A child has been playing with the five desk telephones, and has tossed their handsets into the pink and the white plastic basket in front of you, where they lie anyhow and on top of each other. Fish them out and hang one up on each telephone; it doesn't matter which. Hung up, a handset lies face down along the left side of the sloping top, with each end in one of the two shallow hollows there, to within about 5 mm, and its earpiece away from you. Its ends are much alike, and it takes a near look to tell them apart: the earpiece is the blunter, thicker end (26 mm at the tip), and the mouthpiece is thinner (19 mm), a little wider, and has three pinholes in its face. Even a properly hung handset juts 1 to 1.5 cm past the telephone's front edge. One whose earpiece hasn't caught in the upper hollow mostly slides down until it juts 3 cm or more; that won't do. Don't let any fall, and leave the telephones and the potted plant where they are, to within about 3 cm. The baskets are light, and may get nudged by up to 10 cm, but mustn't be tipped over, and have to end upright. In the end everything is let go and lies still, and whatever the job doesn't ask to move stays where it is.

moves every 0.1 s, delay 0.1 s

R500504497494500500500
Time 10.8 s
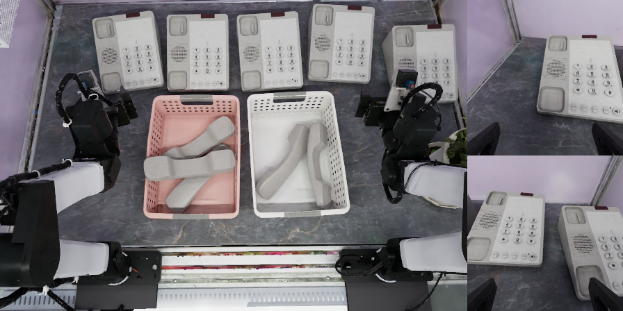C572 R585676349507533594600494495093 L416676345471538588595505529094

R499508494489499499500
R492498497486496497500
R485483504486493495500
R468472514486486492492
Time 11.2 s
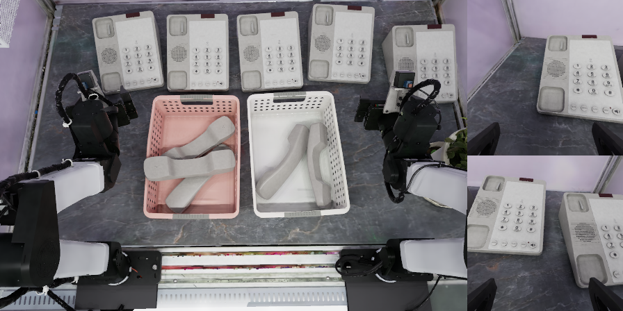C572 R585678347506542590600493496093 L416676345471538588595505529094

R453473517483480490492
R440484513479475488492
R434493507476472487500
R430505498474470485493
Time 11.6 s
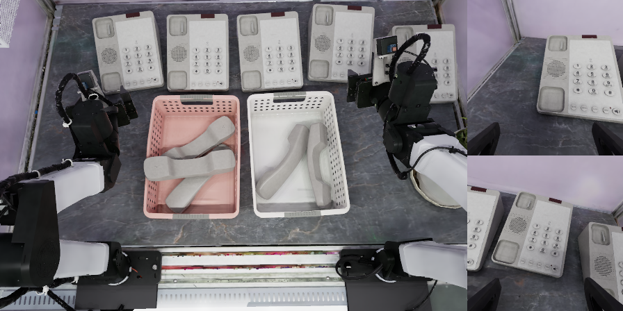C572 R570664355493550586598485516083 L416676345471538588595505529094

R428513491473469484495
R428515481473468483500
R429513476475467483500
R432511468476467483500
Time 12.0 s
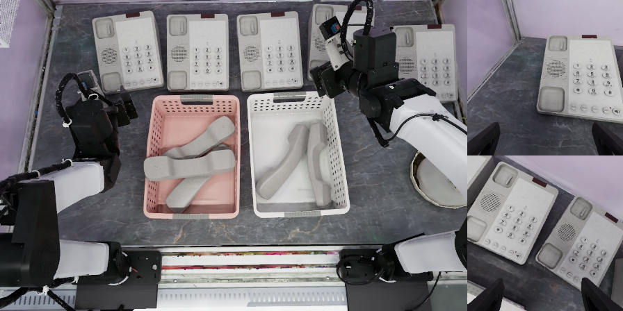C572 R545663357477568569585480549078 L416676345471538588595505529094

R434511462477466482500
R437512454477466482500
R440512449477465482500
R446513441477465482500
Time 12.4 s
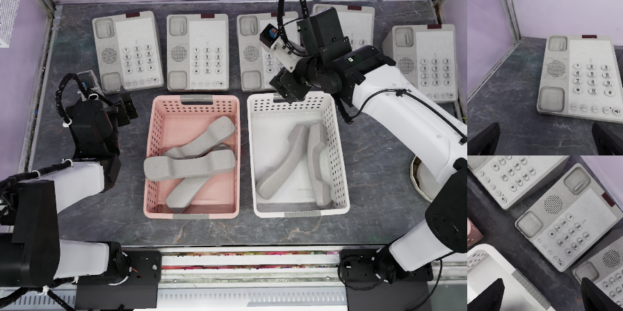C572 R521663349468583546560480578078 L416676345471538588595505529094

R450512437478465482500
R457512430478465482500
R460511427478465482500
R466510425479466483500
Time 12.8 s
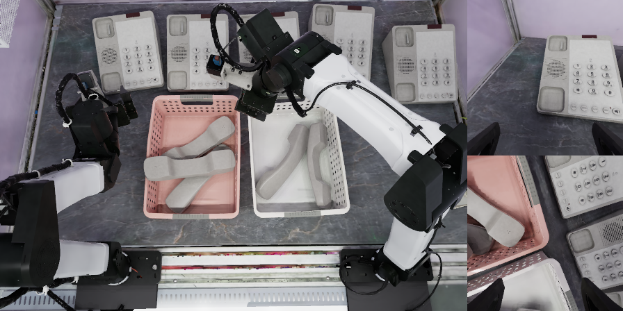C572 R501664334470593521526487596078 L416676345471538588595505529094

R470509426481467484500
R478508435484472486500
R483506444487477488500
R490505457489483491500
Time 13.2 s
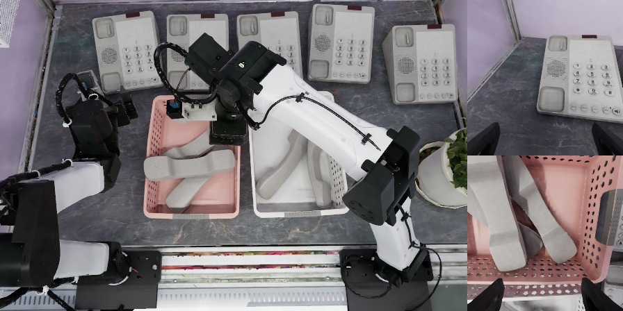C572 R487665316477597501494498600078 L416676345471538588595505529094

R494505466491487492500
R500505476493491494500
R504504484494494495500
R507504488495496495500
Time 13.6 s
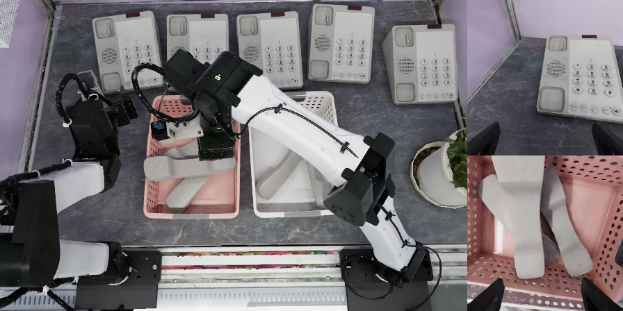C572 R483666309481598495483502598078 L416676345471538588595505529094

R506504490495497496500
R505503491496498497500
R504503492496498497500
R503503493496498497500
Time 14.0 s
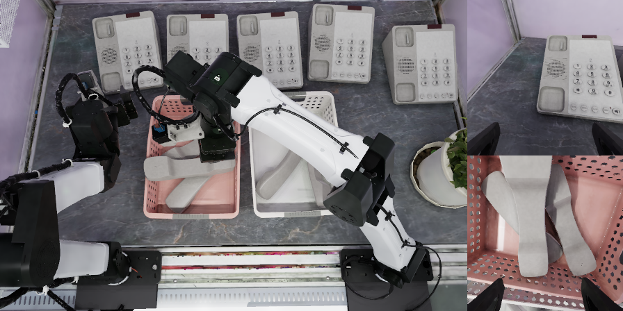C572 R484666308483598493481504598078 L416676345471538588595505529094

R502503494497498498500
R502502496
R501500497
R501500498
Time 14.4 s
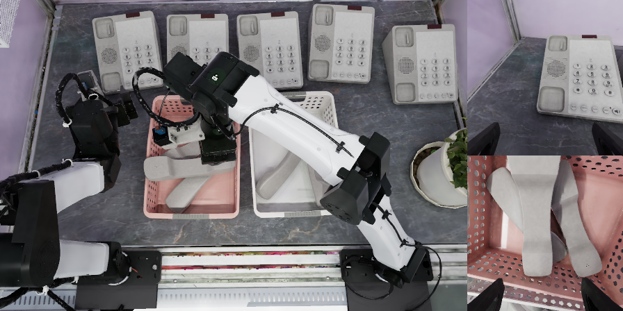C572 R484667306485598490480507598078 L416676345471538588595505529094

hold
hold
hold
hold
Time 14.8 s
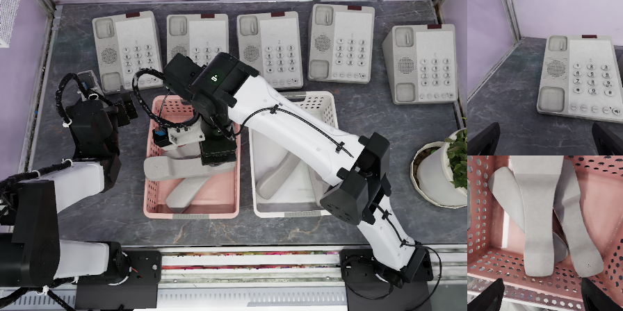C572 R484667306485598489480507598078 L416676345471538588595505529094

hold
R499498501
R499497501
R499497501
R490504502501501504500
R482512503501502506500
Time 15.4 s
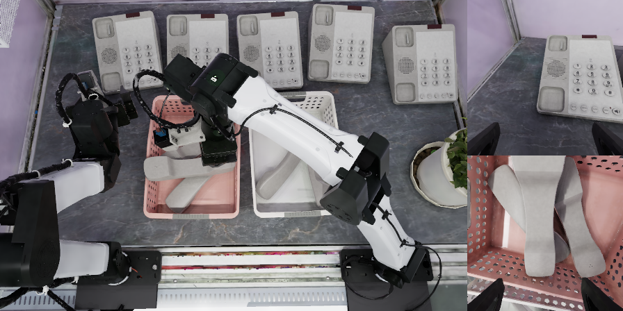C572 R484668306486598489480508598078 L416676345471538588595505529094

R483523499500502505500
R486529495499502503500
R490528495499502502500
R490521498500502503500
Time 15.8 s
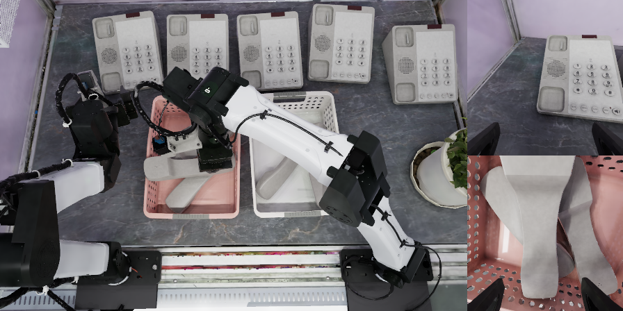C572 R482677304486598487479510597078 L416676345471538588595505529094

R490517500501502504500
R492517500501502504500
R497515498500502502500
R499512497500502501500
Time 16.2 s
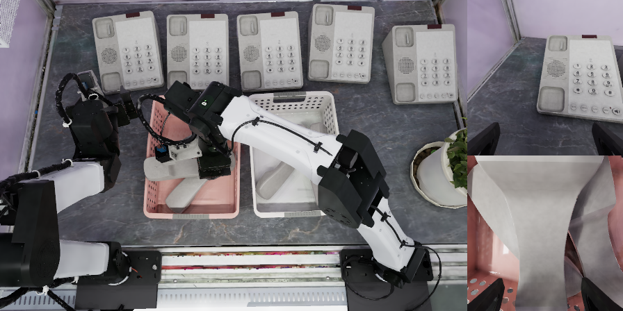C572 R481685302486598486479511597078 L416676345471538588595505529094

R498503499
R497498500
R496493501
R497492501
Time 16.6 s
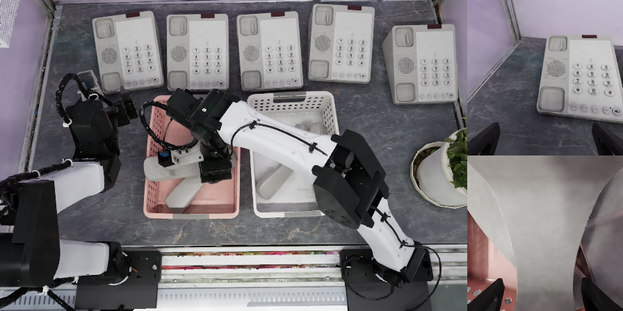C572 R482689302487598485479512597078 L416676345471538588595505529094

R498492501
R498493501
R499493501
R499494501
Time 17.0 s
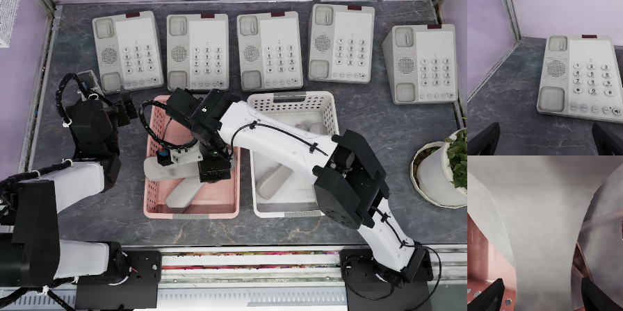C572 R481688302485598486480511597078 L416676345471538588595505529094

R499496500
hold
hold
hold
